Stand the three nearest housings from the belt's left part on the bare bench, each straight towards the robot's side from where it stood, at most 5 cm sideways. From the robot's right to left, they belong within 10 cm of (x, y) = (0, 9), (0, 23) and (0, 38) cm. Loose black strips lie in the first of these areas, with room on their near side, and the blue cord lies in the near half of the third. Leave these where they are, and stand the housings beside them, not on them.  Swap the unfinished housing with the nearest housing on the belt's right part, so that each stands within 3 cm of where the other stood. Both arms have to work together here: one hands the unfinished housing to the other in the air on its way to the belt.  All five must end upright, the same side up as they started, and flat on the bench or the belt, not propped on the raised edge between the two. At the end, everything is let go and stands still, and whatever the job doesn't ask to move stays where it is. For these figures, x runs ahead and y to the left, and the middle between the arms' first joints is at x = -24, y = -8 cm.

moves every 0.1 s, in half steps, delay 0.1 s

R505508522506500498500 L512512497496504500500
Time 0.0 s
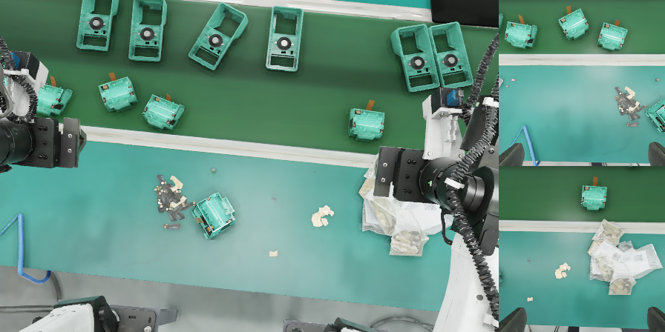C571 R564641299502588548600501494094 L426642311504589546599501490094

R511514543512502497500 L524524494490510503500
R516534559514502497500 L540540491484516503500
R517544569514504497500 L549550489480522505500
R517552573512504497500 L555558486478524505500
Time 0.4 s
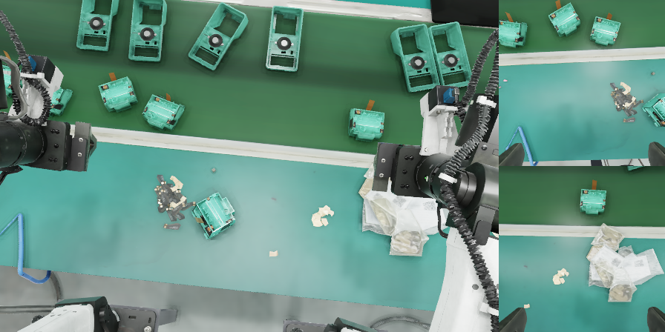C571 R566647304502587550600501494094 L432646310507591541598500482094

R515552577512504497500 L555562486476524508500
R513554579514504497500 L555560486479524509500
R515554579514506497500 L555560488479524509500
R515554577514506497500 L553560489479524511500
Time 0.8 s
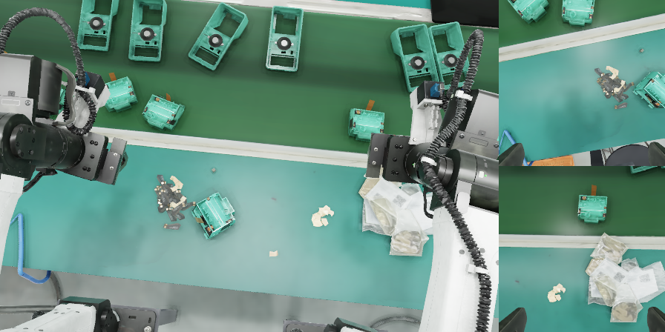C571 R567658313502586551600501494094 L443656308510596528594500466094

R515554579514506497500 L553558490481522511500
R515554579514506497500 L553560490481522513500
R513556579512506497500 L553560489481522513500
R515556577512506497500 L553560489481522513500
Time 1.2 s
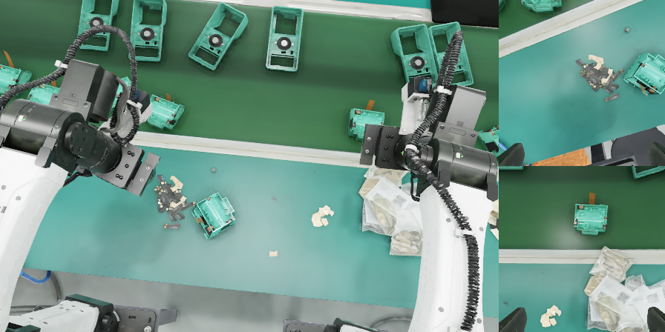C571 R569668322504585552600501492094 L453665307509598516588500452094

R513556575512506497500 L553560487481522515500
R515558573512506497500 L553560487481522515500
R513558575512506497500 L551560485481522517500
R513560575512506497500 L549562483481522519500
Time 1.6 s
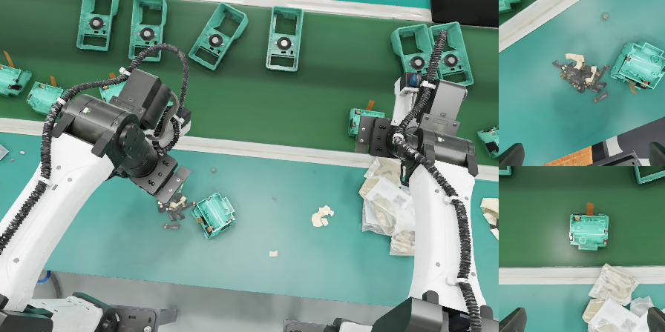C571 R571679331505585553600501491094 L464674305504600505580500440094

R513560573512506497500 L549562481481522519500
R513560571512506497500 L549562481481522521500
R513560571512504497500 L547560481481522521500
R511562571510504497500 L547556483481522523500
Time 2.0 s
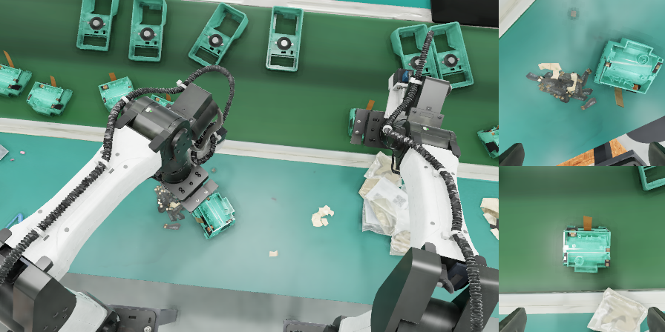C571 R573690340506584555599500489094 L473685303496600495570499429094

R509562570510504497500 L547548487485522521500
R506538554510504497500 L532526492491516517500
R505526550510504497500 L526522492493514514500
R507516546510504497500 L524518492493514514500
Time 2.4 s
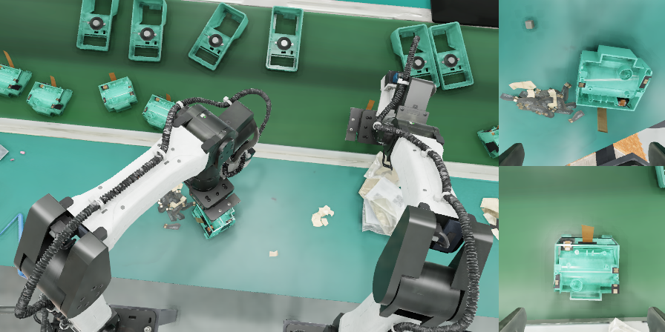C571 R574700346506584554599500489094 L481693301488599489563499422094

R507522546508504499500 L526522492491514517500
R505516540506504500500 L517518489491512515500
R504498536508504497500 L509514487493510514500
R502482534510504497500 L503508488493510512500
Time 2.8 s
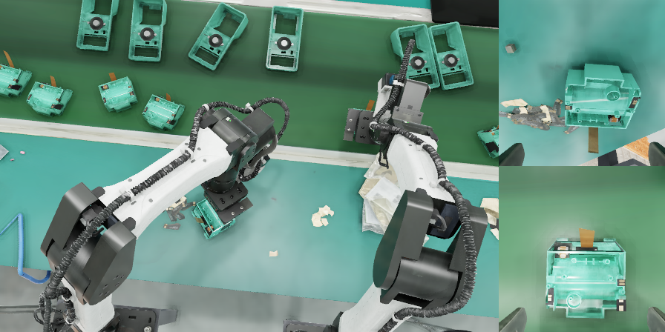C571 R574706347506585552599501488094 L486698301484598488558500419094

R502478532512502497500 L505506490493510512500
R502482530510502497500 L503506490493510514500
R502484528510502497500 L501506488493510514500
R502488524508502497500 L499506486493510514500
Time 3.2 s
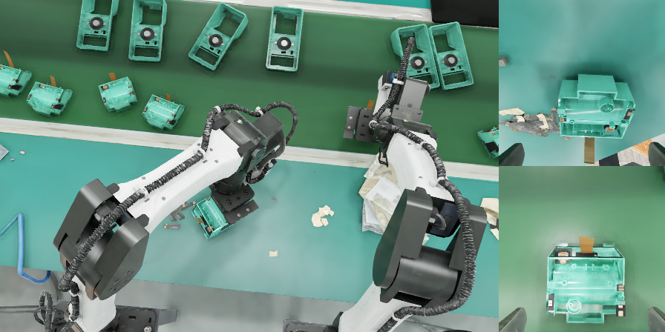C571 R575704350507584555599500488094 L490700301482598488555500417094

R501494514 L497506486491510515500
R502500506 L495502486491508515500
L489498487493506512500
L485494485493506512500
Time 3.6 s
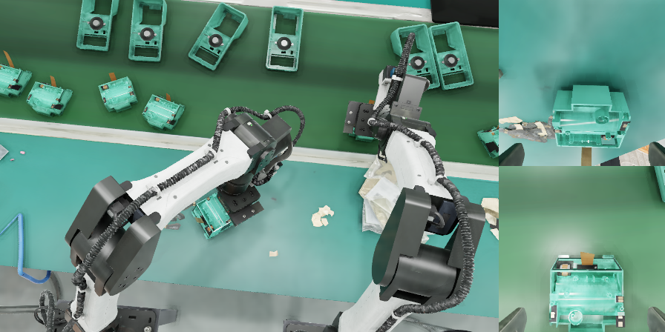C571 R575704351508582556599500487094 L492702301480597488554500416094

L483492485493504512500
L483492485493504512500
L483492483493506512500
L483494483493504512500
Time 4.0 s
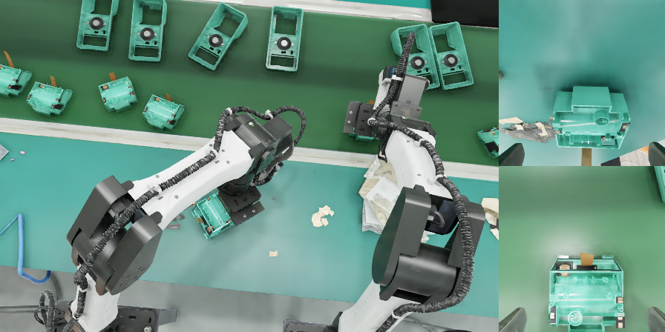C571 R575704352508582556599500487094 L491701301479597488553501415094

L483496483493504510500
L485498489492502507500
L490498495496502504500
L496498496
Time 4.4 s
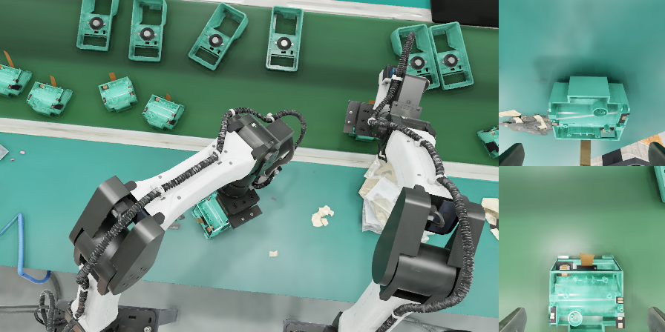C571 R575704352508582556599500487094 L490701299475596486552501414094

hold
hold
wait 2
R500514496496500502500 L500514500496498502500
R500528494492500503500 L498526498494498506500
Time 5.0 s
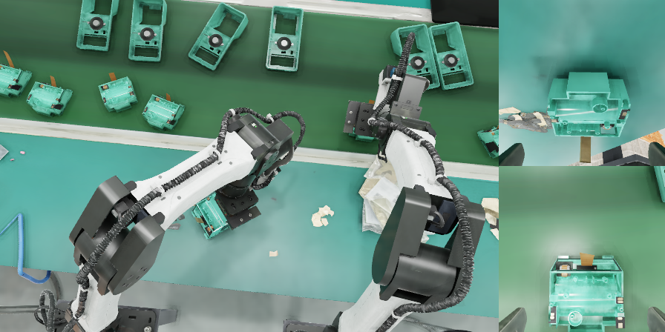C571 R575704352508582556599500487094 L489701299474596485552501414094

R500540494492500503500 L496538496491498509500
R500546494490500503500 L494542494491498509500
R500544496494500502500 L496538496492498507500
R500540500 L498536498494498506500
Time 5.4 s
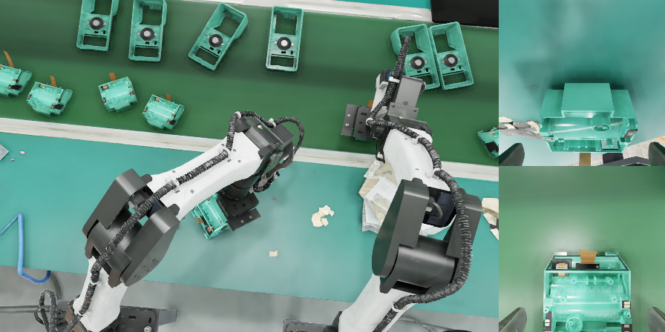C571 R575710351507585552599500487094 L489707298469593480552499414094

R500536504 L500534500
R498536502498500502500 L500532500496498502500
R498532496 L504524504
R497526492 L506520504
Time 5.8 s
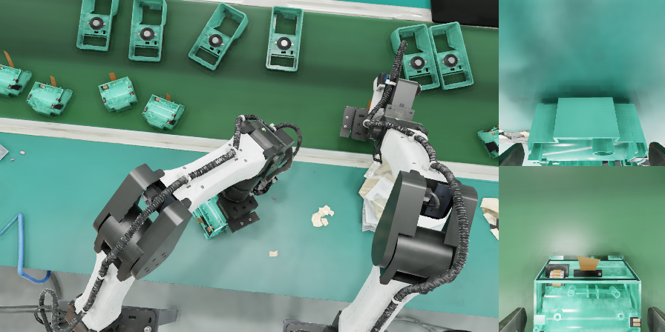C571 R575714352507585552599500487094 L488711298466591477552498414094

R498516494 L506514506
R498514494 L506512506
R497516492496500502494 L506512506504498496494
R497516490496500502494 L506512506504498496494
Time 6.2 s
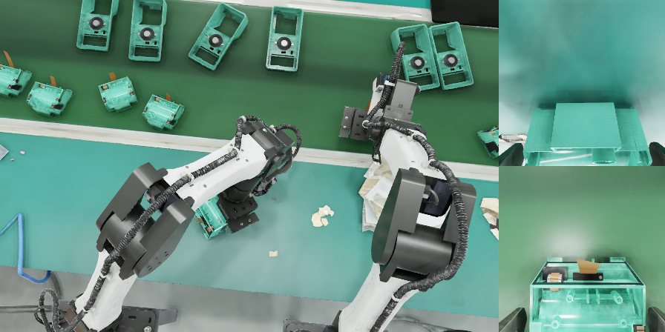C571 R575715353507585553599500487092 L488712297465591477552498414092

R497514490496500502488 L506512506504498496488
R497512490496500502488 L506512506504498496488
R495514488494500502488 L504510504502500496488
R495516484492500503488 L502508500500500498488
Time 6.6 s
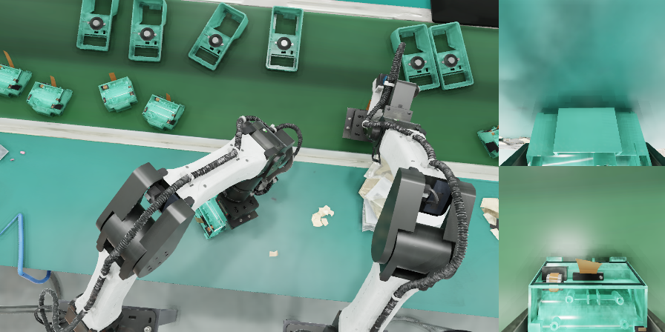C571 R575715353507585553599500487076 L489712298467592478552498414076

R493504478492500503488 L498494498500500496488
R490492475490502503488 L494480500502500494488
R484466473492502503494 L488458503505494490494
R478442471494504500494 L484436505507492484494
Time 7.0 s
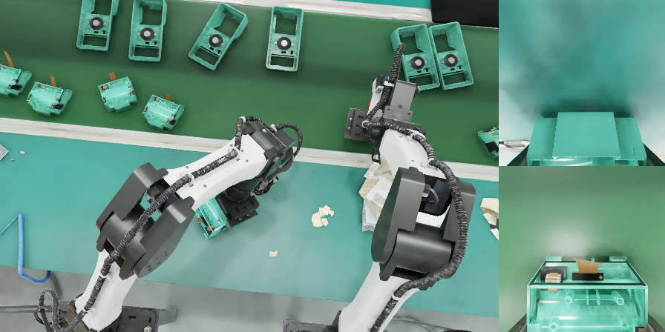C571 R575715353507585552599500487072 L489712298468592479552498414072

R461424462496504500494 L473420520509478483494
R445408461502502500504 L468410534513466481504
R433420454 L462422539509456485500
R426450437 L460432535505450490500
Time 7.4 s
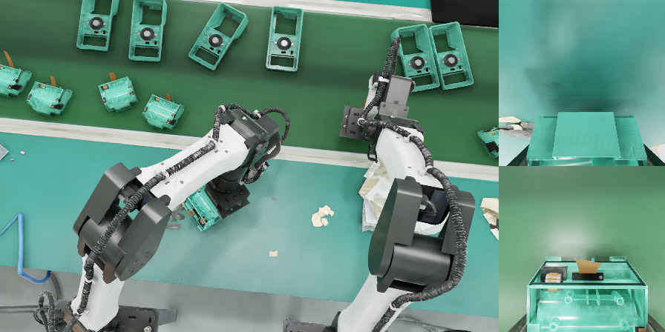C571 R568705351507584554599500487072 L483705304475595480562500421072

R425482425496504500500 L462438533501446492500
R427494423494506500500 L462440529500444494500
R429488428498506498500 L464440528500442494500
R432478436502508498500 L464446528500442496500
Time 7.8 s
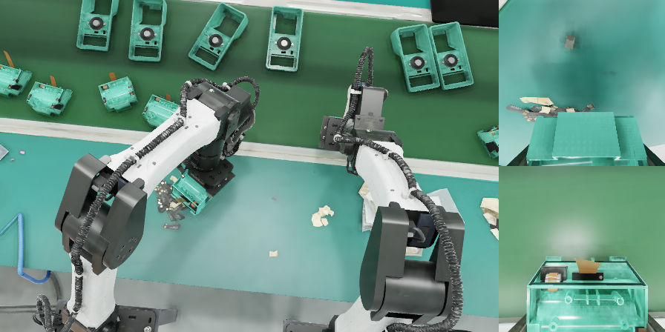C571 R555707340506586550599500488072 L475701313483596478580500440072

R434472440504508498500 L466452526500442494500
R436474442504508498500 L466458526500440494500
R440478440504508498500 L471464520498440494500
R440484436502508498500 L477466516498440494500
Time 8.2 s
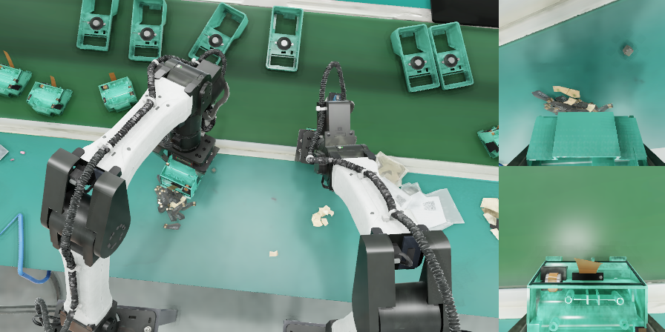C571 R542705333506586551599500488072 L468697320491597478593501464072

R442484434502510498500 L485472509496440494500
R442486434502510498500 L490476507494440494500
R443488430500510498500 L492476505494440496500
R447490427500510496500 L494476504494440496500
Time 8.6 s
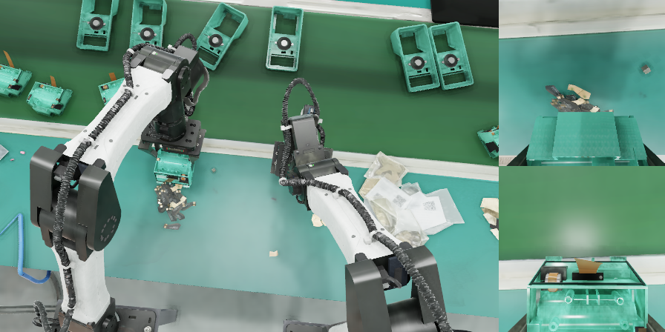C571 R529704326505585552599501488072 L464695323498598478600500490072

R451492425498510496500 L494478502492438497500
R453492425498510496500 L496478502492438497500
R455492427498510494500 L496478504494438496500
R455494427498510494500 L496478506494438494500
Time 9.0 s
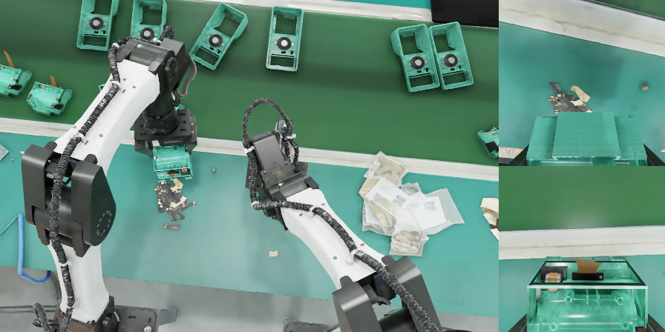C571 R516704318504585553599502489072 L462694325504597478598500518072

R455494427498510494500 L496478506496440494500
R457492429498510494500 L497476508498440494500
R458490435500510494500 L499476508498446494500
R456488439502510494500 L501476510500450494500
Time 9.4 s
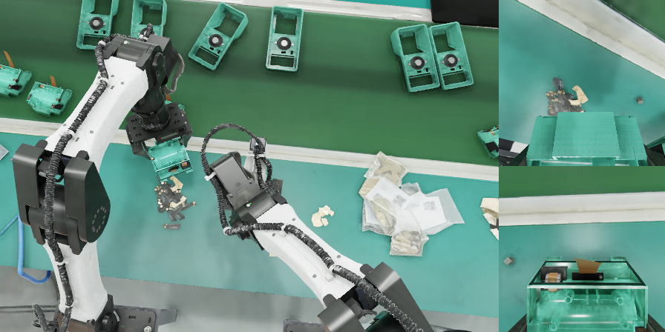C571 R504705308503586552599502490072 L459694325509597477591502543072

R450488447504510496500 L503476510502456494500
R449490455504512498500 L503474510504462494500
R476496470502512494500 L507474508506472494500
R488510473501510492500 L507474508506478494500
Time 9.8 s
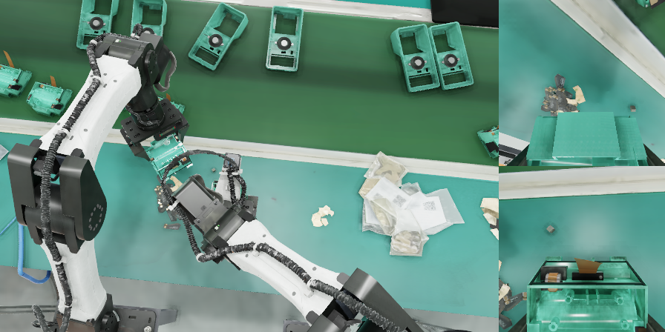C571 R491704301501585553599506490072 L458694326511597478582503557072

R496520474501508490500 L508474505506484494500
R492524474501506490500 L506474506506486494500
R495518478501504492500 L506474506506488494500
R501514488503506492500 L506474506505490492500
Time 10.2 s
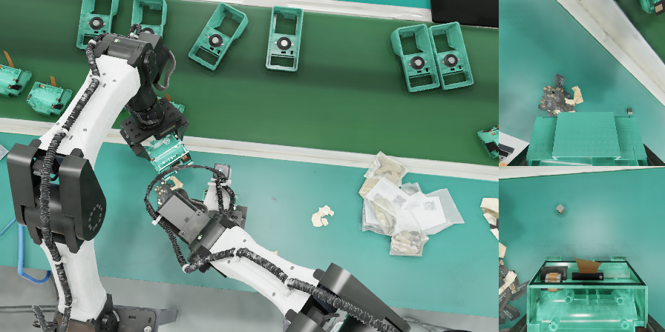C571 R488709297503586551599503489072 L458694326512597478580504560072

R504510494504506494500 L506474506505490492500
R504512496504504494500 L506474506507492491500
R504510496504502494500 L506476504508494493500
R504508496506502494500 L506476504508496495500
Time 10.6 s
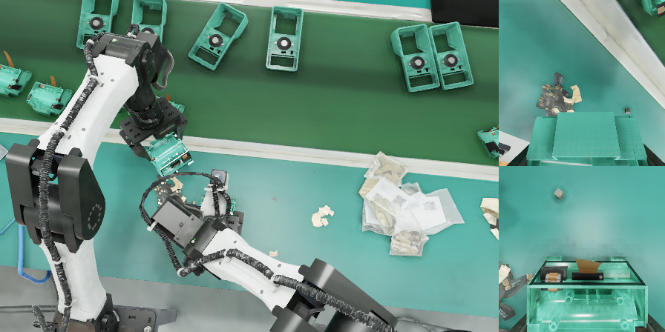C571 R487712296504586551599503487072 L458693326514597479578502563072

R504510494506502494500 L504480504506498496500
R506512494504502494500 L502488502
R510510493503502492500 L500496502
R514506495503502492500
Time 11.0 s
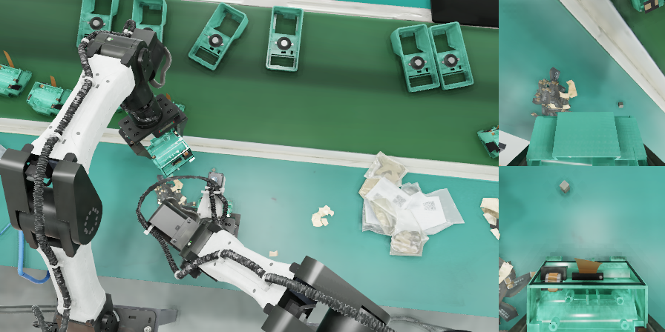C571 R486713295504586551599503487072 L459691326516597481577500563072

R514506495503502492500
R514504495502502494500
R514504495502500494500
R514504495502500494500
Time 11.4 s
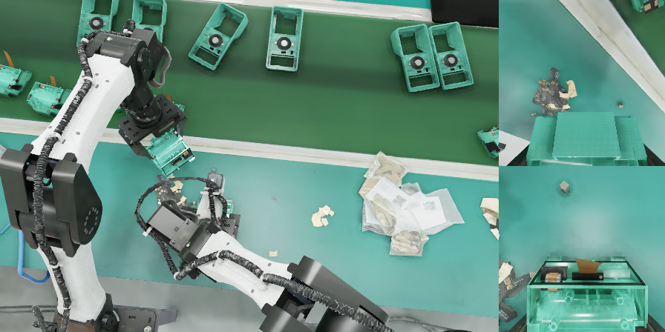C571 R486713295505585552599503487072 L459691326516597481577500563072

R514504495502500494500
R514504495502500494500
R516506495502500494500
R514504495500500494500
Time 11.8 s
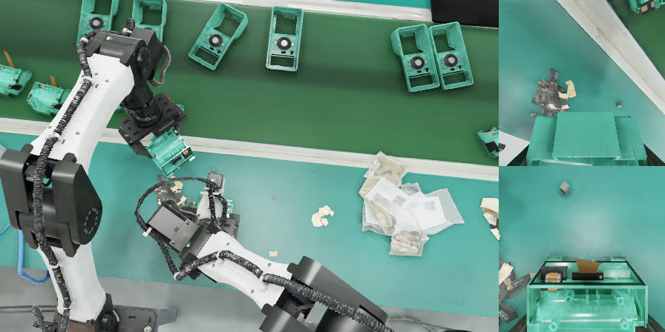C571 R486713295505585553599502487072 L459690327516597481577499564072

R514504495500500494500
R514504495
R514504495
R514504497
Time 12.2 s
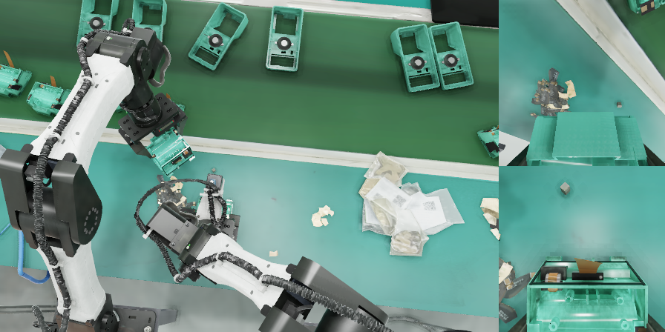C571 R486713295505584554599502487072 L459690327516597481577499564072

R512504497
R508504495
R510504497
R510504499496500496500
R510504501496500496500
R510504503496500496500
R510504503496500496523
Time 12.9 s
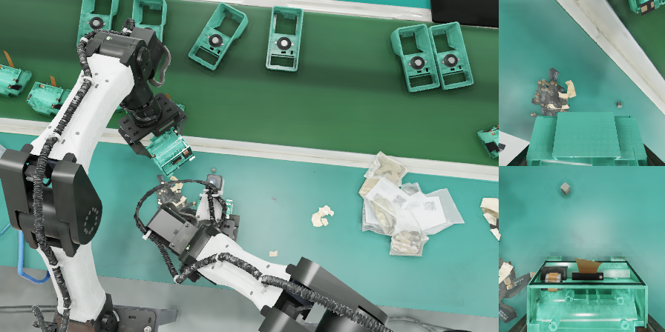C571 R486713295505584554599502487072 L459690327516597481577499564072

R510504503496500496523
R510504501496500494514
R508502497494498494500
R504486500496498496500
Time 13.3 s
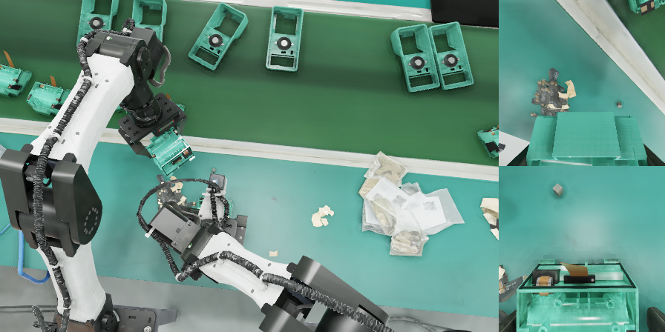C571 R487714295507584553599501486093 L459690327516597481577499564072

R500470506500498500500
R491442519504496506500
R484412529511492511500
R471392540521480513500
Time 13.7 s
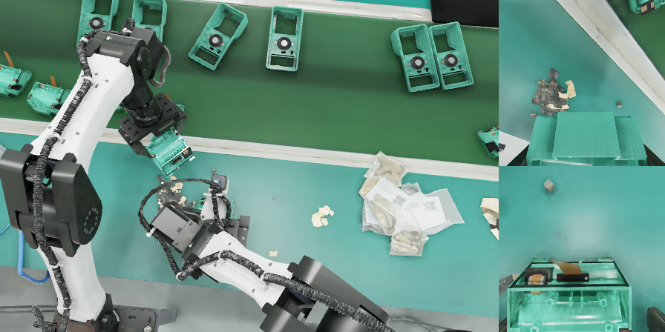C571 R489711296508584553599499487093 L459690327516597481577499564072

R455380549531468514500
R449394549537456512500
R447406550539452511500
R447420548541448513500
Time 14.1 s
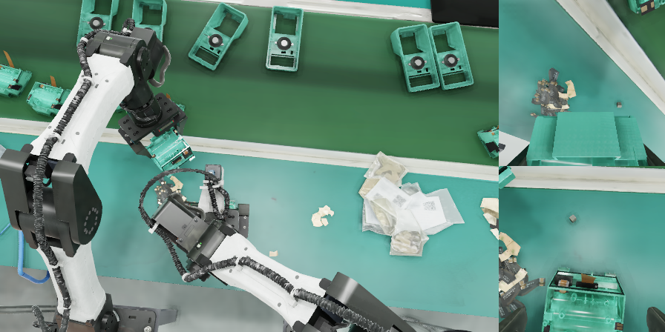C571 R486700300496578563600500506093 L459690327516597481577499564072

R447426546541448513500
R443426546541446517500
R435420544541444521500
R431416543542442527500
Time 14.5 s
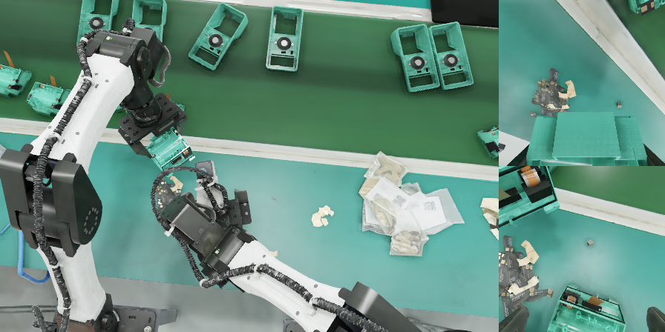C571 R485698304483570570596496527093 L459690327516597481577499564072

R425410541544440529500
R422404539544438533500
R420398537544436535500
R428400533542442535500
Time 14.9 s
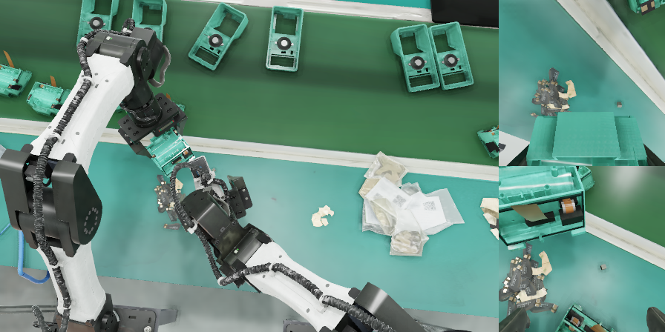C571 R481697309466562571589497546093 L459690326516597481577499563072

R434404530540448533500
R441410524536456532500
R447418515530466528500
R452426509524474525500
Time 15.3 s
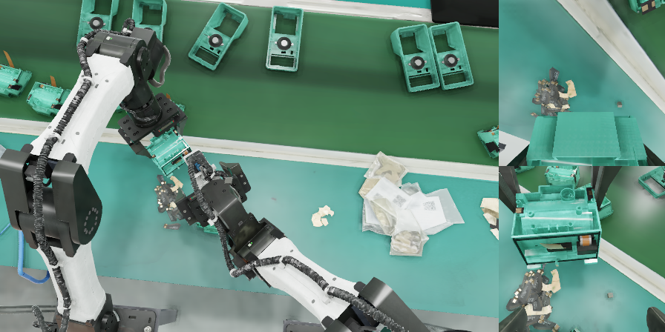C571 R479692312451553570581498558093 L459690326516597481577499563072

R456434505519478521500
R462440506517482519500
R466442506517484519500
R468442508517486519500
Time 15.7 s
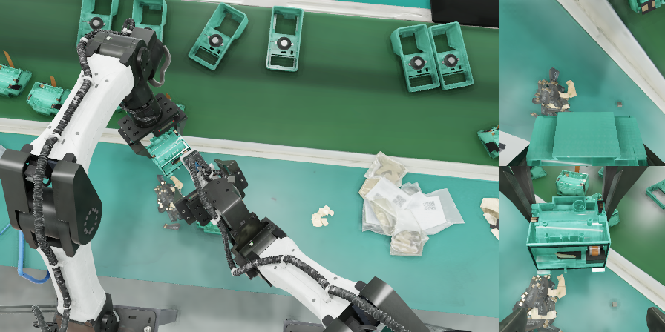C571 R477691312448551568579498562093 L459690326516597481577499563072

R470446508515488517500
R478454507513492513500
R484462507509496511500
R490468507507498508500
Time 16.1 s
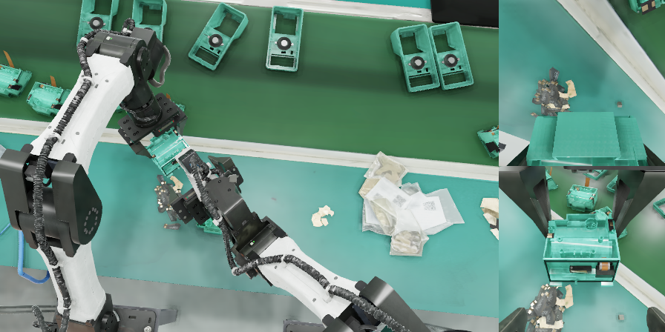C571 R474687312441545568575499566093 L459690326516597481577499563072

R494474506504500506500
R496480506
R496486506
R498492504
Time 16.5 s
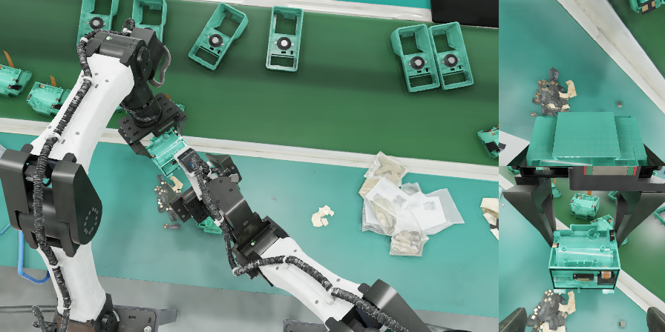C571 R473685313440542568575500566093 L459690326516597481577499563072

R498494504
hold
hold
hold
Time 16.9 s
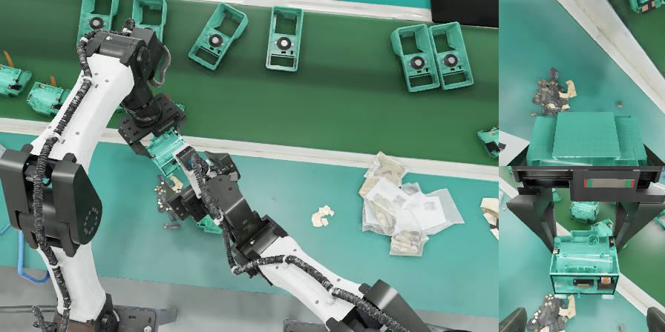C571 R473684313440542568575500566093 L459690326516597481577499563072

R502504500
R502504498
R491508511500502500500
R477512522
R466520532
R464536534
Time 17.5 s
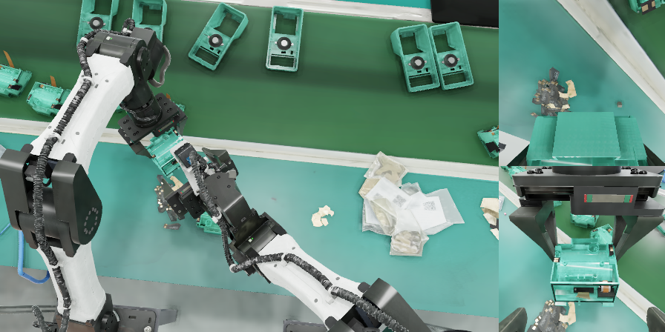C571 R470682316439539569575500566093 L459690326516597481577499563072

R475542524
R481538519
R481532519
R481530519
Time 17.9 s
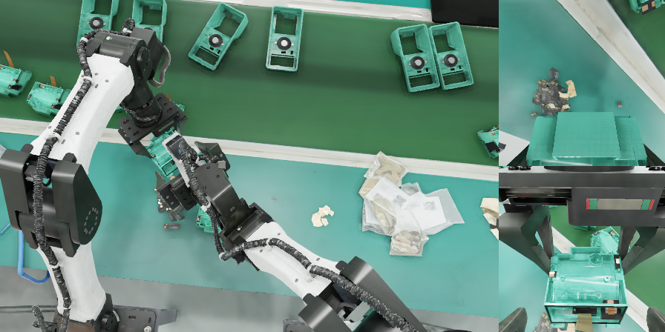C571 R467685319440540569575500566093 L459690326516597481577499563072

R487530513
R489532511
R489532513
R487534513
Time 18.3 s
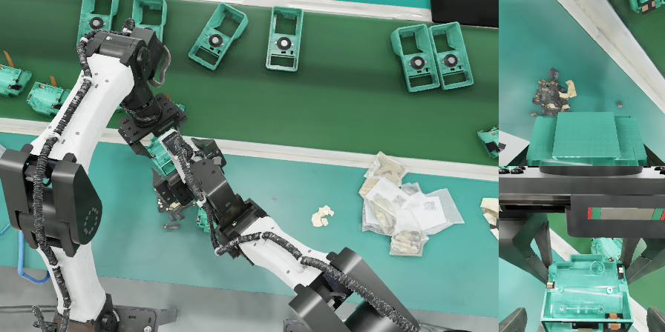C571 R465686321440540569575500566093 L459690326516597481577499563072

R489534511
R490532507
R492530505
R494528504
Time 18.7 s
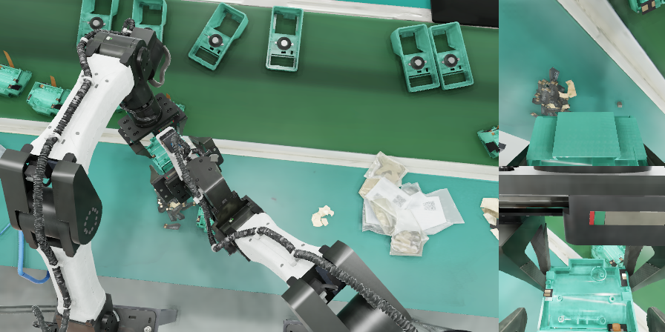C571 R464687322440540569575500566093 L459690326516597481577499563072

R494530504
R494530502496502496500
R496532502496502496494
R496532502496502496494
